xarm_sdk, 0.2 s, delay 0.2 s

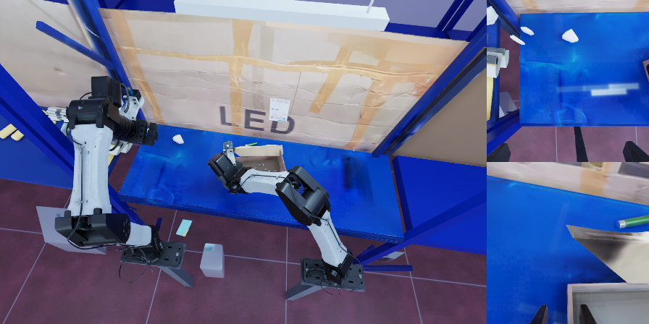R 371 95 55, 76 15 -63, 20 -98 0, 27. L 277 352 319, 46 0 -89, -3 -100 -1, 95. Camera -176 0 938, 54 4 -84, 11 -99 3
right.set_servo_cartesian([371.3, 95.0, 54.6, 179.9, -51.3, 11.6])
right.set_gripper_position(245)
left.set_servo_cartesian([276.5, 352.3, 318.7, -179.3, -27.7, -2.1])
left.set_gripper_position(850)

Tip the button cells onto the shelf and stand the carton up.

right.set_servo_cartesian([372.0, 93.0, 54.0, 179.6, -50.9, 11.9])
right.set_gripper_position(0)
